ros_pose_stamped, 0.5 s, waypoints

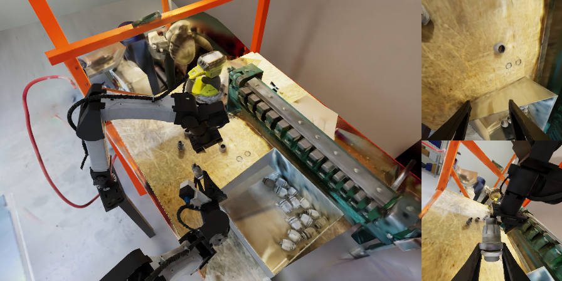R 282 -19 205, 29 96 -1, 79 -23 56, 30. L 386 88 149, 31 -5 -95, 93 -18 31, 57. Camera 137 -301 875, 30 47 -83, 85 -52 1
right_pose: {position: {x: 0.2820, y: -0.0193, z: 0.2052}, orientation: {x: -0.420, y: -0.573, z: -0.664, w: 0.236}}
right_gripper: {position: 0.0303}
left_pose: {position: {x: 0.3856, y: 0.0882, z: 0.1491}, orientation: {x: 0.761, y: 0.630, z: 0.103, w: 0.118}}
left_gripper: {position: 0.0569}

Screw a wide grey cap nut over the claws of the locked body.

right_pose: {position: {x: 0.2821, y: -0.0193, z: 0.2050}, orientation: {x: -0.420, y: -0.573, z: -0.663, w: 0.236}}
right_gripper: {position: 0.0000}
left_pose: {position: {x: 0.4688, y: 0.1261, z: 0.0737}, orientation: {x: 0.724, y: 0.690, z: 0.005, w: 0.008}}
left_gripper: {position: 0.0577}
